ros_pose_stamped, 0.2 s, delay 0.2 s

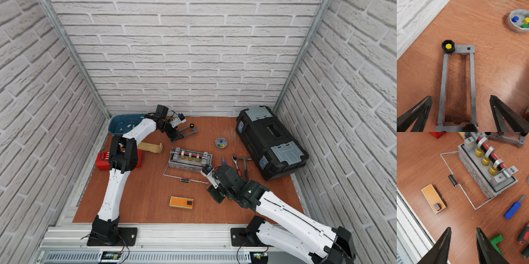R 174 -119 147, 42 45 -79, 74 -67 0, 39. L 557 59 57, 31 -55 -77, -88 -47 -2, 84. Camera -123 -59 886, 64 0 -77, 0 -100 1
right_pose: {position: {x: 0.1740, y: -0.1186, z: 0.1470}, orientation: {x: -0.864, y: -0.383, z: -0.299, w: 0.130}}
right_gripper: {position: 0.0395}
left_pose: {position: {x: 0.5575, y: 0.0593, z: 0.0571}, orientation: {x: 0.805, y: -0.489, z: 0.293, w: 0.163}}
left_gripper: {position: 0.0839}

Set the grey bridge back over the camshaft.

right_pose: {position: {x: 0.1737, y: -0.1183, z: 0.1470}, orientation: {x: -0.864, y: -0.383, z: -0.299, w: 0.131}}
right_gripper: {position: 0.0396}
left_pose: {position: {x: 0.5651, y: 0.0625, z: 0.0526}, orientation: {x: 0.807, y: -0.482, z: 0.300, w: 0.160}}
left_gripper: {position: 0.0843}
